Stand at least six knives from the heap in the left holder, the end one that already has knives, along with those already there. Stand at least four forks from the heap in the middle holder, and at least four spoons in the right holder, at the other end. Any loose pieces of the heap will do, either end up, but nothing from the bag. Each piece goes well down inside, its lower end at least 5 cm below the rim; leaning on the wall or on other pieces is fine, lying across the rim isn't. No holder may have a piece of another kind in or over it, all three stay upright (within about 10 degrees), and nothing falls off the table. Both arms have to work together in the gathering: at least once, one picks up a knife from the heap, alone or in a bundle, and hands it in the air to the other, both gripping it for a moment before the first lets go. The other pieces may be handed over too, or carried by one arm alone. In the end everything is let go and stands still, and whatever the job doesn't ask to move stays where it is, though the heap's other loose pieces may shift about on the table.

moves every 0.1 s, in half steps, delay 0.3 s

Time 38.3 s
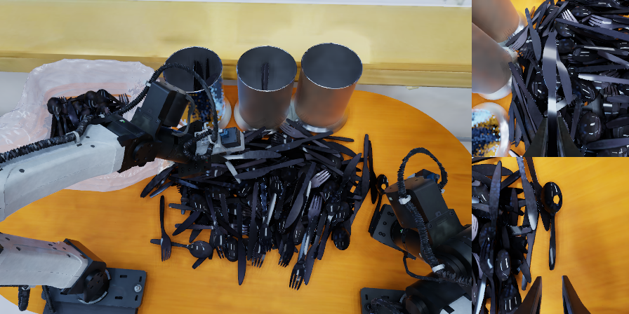C562 R570669301500589546592518465022 L489659332564574520507520402011

L503494499
L503498497
L503500497
hold
hold
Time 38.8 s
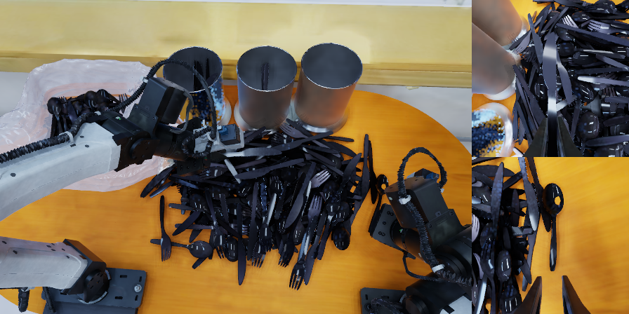C562 R570669301500588547592518465022 L489656332565573520507521402011

hold
hold
hold
R499520504499500497500 L487476521507498511500
R498540512497500495500 L475450540514498521500
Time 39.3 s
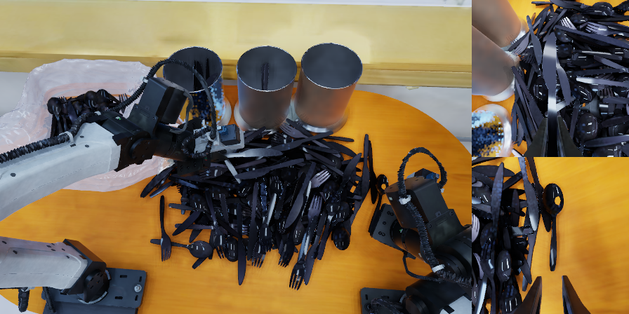C562 R570669301500588547592518465022 L489656331566573519506520402011

R498554518495500494500 L455420563523496534500
R498552527498502493500 L434412576525494546500
R497536530 L420428569521494555500
R496526532508502500500 L416448560515494559500
R497514530510502501500 L417470551509496559500
R499508525508502500500 L416478547504496560500
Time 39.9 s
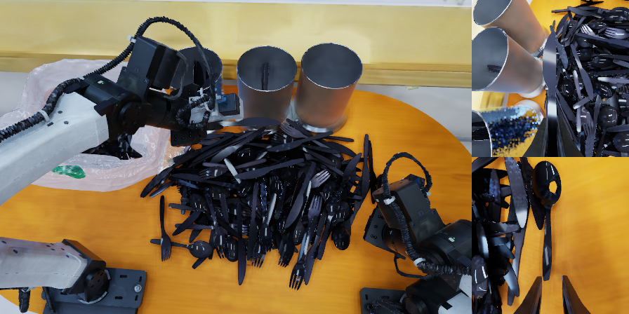C562 R570679301503591541593513465023 L487637342560573531505536407011

R499502516506502500500 L416474547505496558500
R503502509 L418468548508496555500
R505502504 L419468546508496555500
R506500502 L419468546506498554500
R506500502501502498495 L420474546505500558500
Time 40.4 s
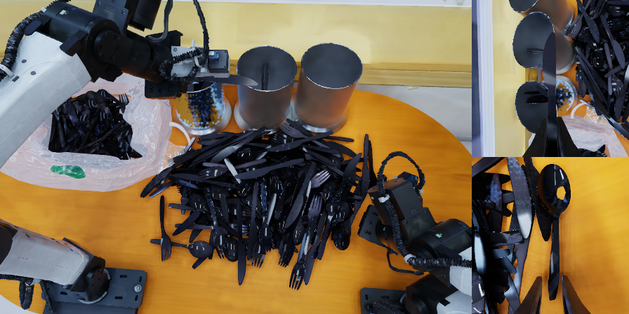C562 R569682305502589545593515466023 L477619354541580543496549413011

R506500502501502498495 L419480546504500560500
R504500501501502498491 L422498547501504565500
R504500501501500498491 L428512551497508568500
R502500501501500498493 L443542549489512568500
R502500501500500500494 L457564545483514566500
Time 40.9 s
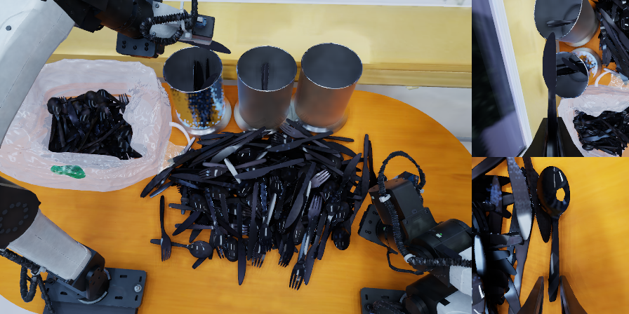C562 R570682305502589545593515465017 L467604364523582553483557420011

R500500500500500500495 L472588535478514564500
R500500500500500500495 L486598531475516561500
R500490500500500500506 L496604526474516557500
R500480500 L508606521473516552500
R500450500 L510606516474516550500
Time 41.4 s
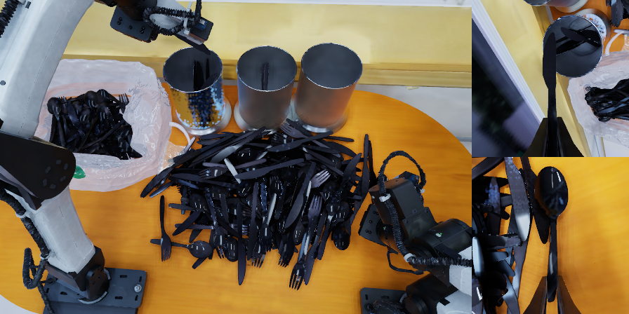C562 R570682305503589545593515465011 L462608373502587550460547421011

R501424498 L508604513474514549500
R500396500 L507604511475514547500
R502392492 L506604508477514547500
R508430482491500495500 L505606506477516547500
R510468474489500494500 L505606504477516547500
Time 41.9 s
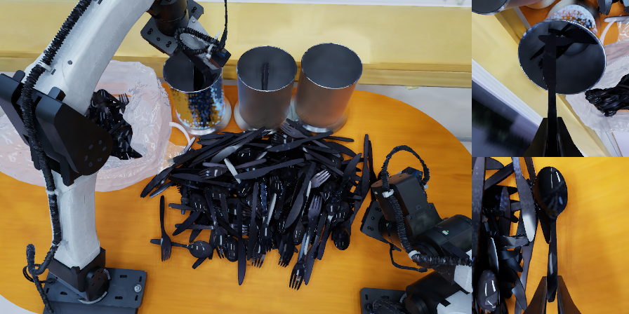C562 R569675306502588547592516465011 L468624377489591539443526422011

R510494474487500494500 L503600505479516546500
R508494480490500497500 L501594504480514544500
R504490487 L490570499484510537500
R501488490 L482546497489506530500
R500488494 L475528492492504527500
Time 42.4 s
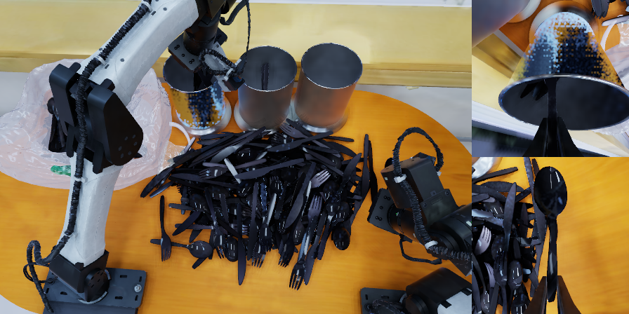C562 R570665306503589546592515465011 L473641380477592531433509426011

R499488497 L474524490492504525500
R498494499 L476526490490504524500
L476526490490502524500
L478526489491502522500
L485522493493502517500
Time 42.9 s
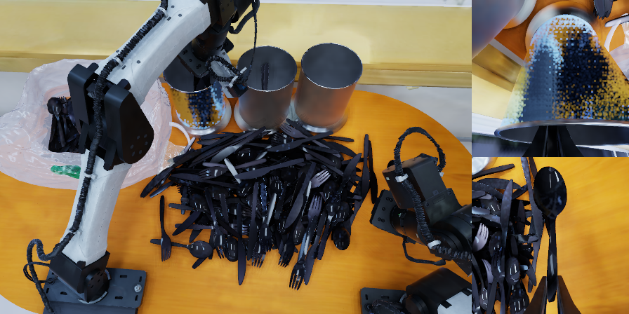C562 R570664305504590544593513465011 L475645381474592530431504428011

L491512495497502510500
L494504498
L494504498
hold
hold
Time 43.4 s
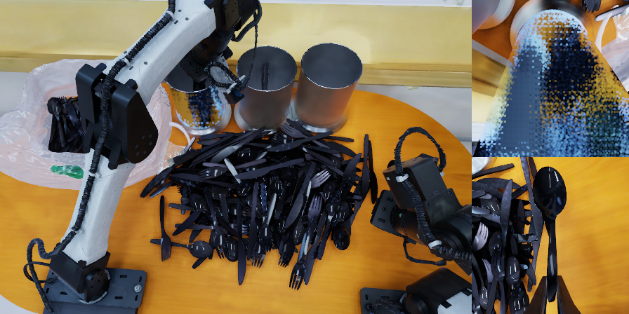C562 R570664305504590544593513465011 L472648379466590527430495429011

hold
L501496503
L501496503
L503496503
R486468519498506512500 L501496503501498498514
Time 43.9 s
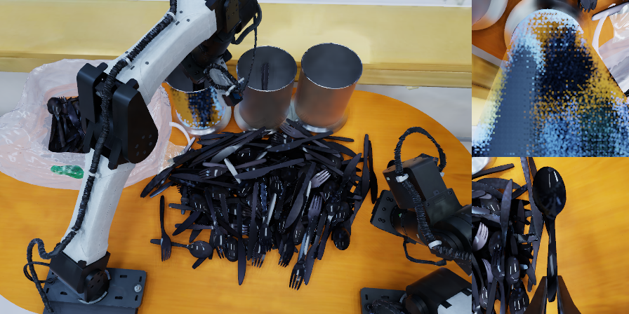C562 R570664305504590544593513465011 L472649379464589527430493429011

R472440537497512524500 L503496503501498498512
R456406560495520536500 L503494503501500496507
R448402565489522543500
R442404566484524545500 L499472489507490492500
R438408564481526548500 L500444481515482486500
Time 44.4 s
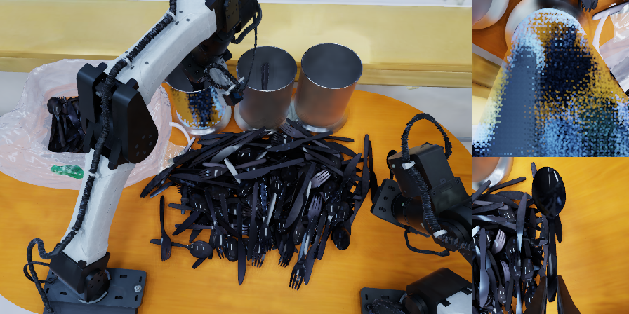C562 R568656310499589546590521462011 L472648379465589527430494429022

R438418562481526548500 L504418468524470476500
R441422561481526548500 L510394455532462470500
R447434557480524544500 L529386442539454462500
R449444555480522542500 L544394434543448457500
R453454550481520540500 L557424424542442454500
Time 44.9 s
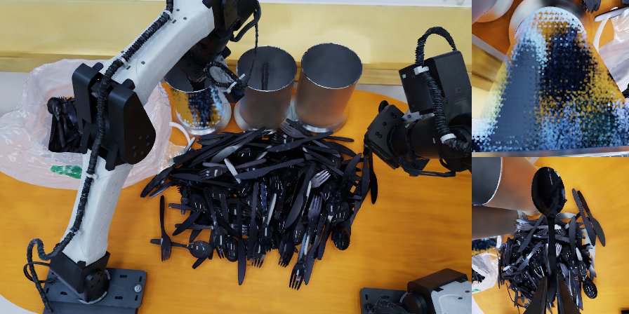C562 R557634328482587545575542449011 L471645378466589529435500424022

R455458551482520538500 L566446424540438452500
R456462553482520536500 L573466427539434449510
R457462558484520537500 L578476432541432448510
R456470566483522541500 L577488434540432447505
R456474572480524542500 L580494433540432446500
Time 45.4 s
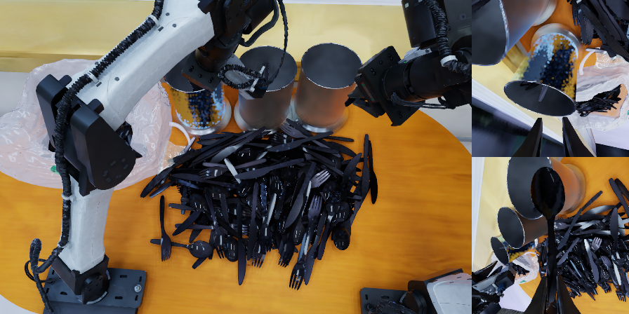C562 R547619342467583545555556438011 L481632363473589538460525412024

R461496578474526542500 L580502431539432443500
R466516582470526543500 L581506429539434441500
R481546574465526539500 L580514426538434439500
R489562568461526536500 L580516425537436434500
R498572560461524532500 L580522425537436430500
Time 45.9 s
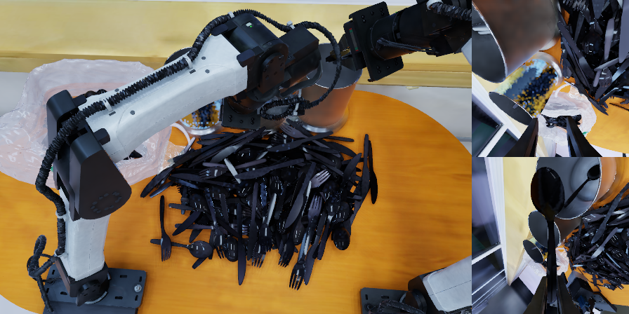C562 R539612357455577545532561428011 L495637345477588542496543410031

R503574558462522528500 L585522424537436423500
R509578551463522526500 L587526423537438417500
R511582545461520523500 L590528419536440413500
R513586540459520525500 L591530417533440408500
R514590536459520525500 L593528418532442403500
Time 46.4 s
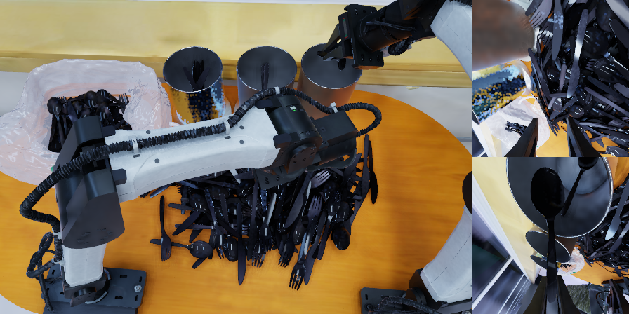C562 R540625368449579534510545411011 L508649325484585550534552422031

R515588526459520523500 L588526427530446405500
R513584519459518523500 L581524435527450408500
R505556510471512518500 L561510467520462429500
R497534501479506514500 L542500494514472450500
R494518494486504510500 L526496510510480468500
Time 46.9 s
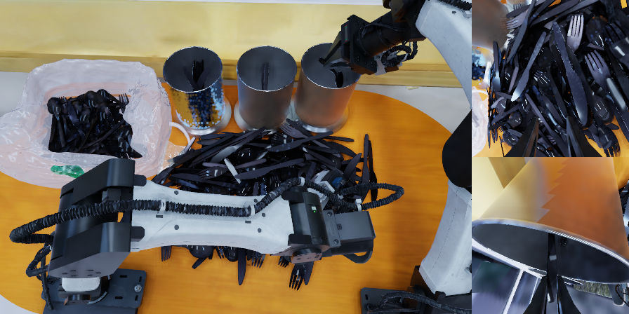C562 R544640376445580524493525403011 L520661305502579561570542443031

R494514494489502509500 L517498514507486477500
R495518490489502509500 L513500512507490483500
R495520490489500507500 L511502512507492485500
R497520491490500505500 L510500509506494489500
R500522494491500503500 L508500507504496493500
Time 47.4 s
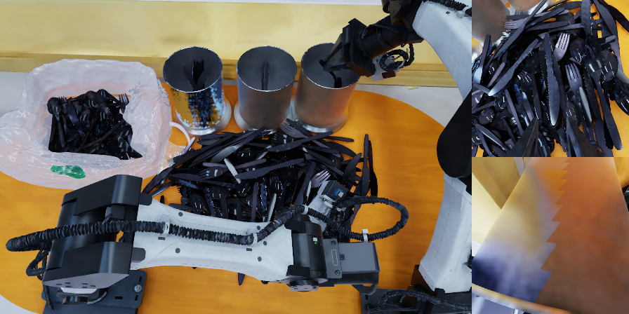C562 R545643378442579522488519403011 L526662300511575565583529453031

R502520494491500501500 L505500506
R504516493494500500500
R502508492
R500504492
R500500494
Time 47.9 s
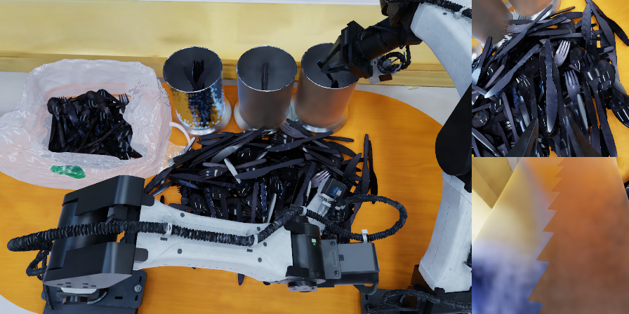C562 R544645378440577520487516402011 L527661302514572568586525456031

R499498496
R501496498
R501496498
R500496500
R500496500
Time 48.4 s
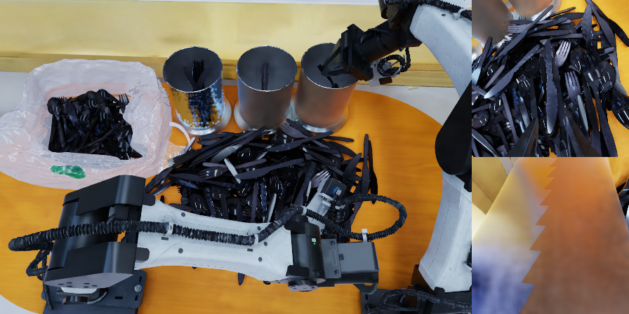C562 R544646377440578519487514402011 L527662302513572568587525457031

R500496500
R500496500
R500496500
hold
R500496500
R500496500
hold
R500496500500500500514 L498518506
R500496500500500500512 L498538514498498499500
R500496500500500500508 L498552518
R499494502 L505554518
R505466491508490494500 L512542514498502493500
R512438483514480488500 L518530510499502491500
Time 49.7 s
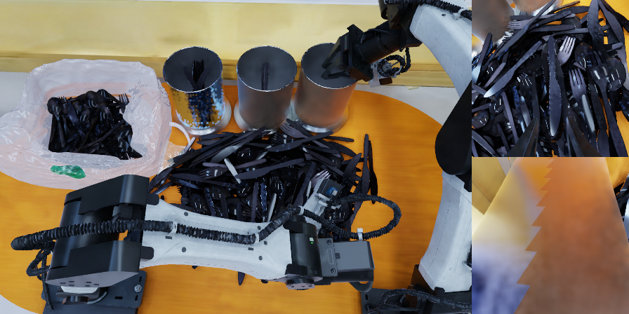C562 R544646377440578518487513402023 L525665303511572568586527458031

R523410465523464480500 L522518505499504491500
R536396451530454472500 L518512502499504491500
R554420429530442465500 L515506498498504493500
R569442413530436459500 L513502498497502495500
R581482408524428457500 L513500498
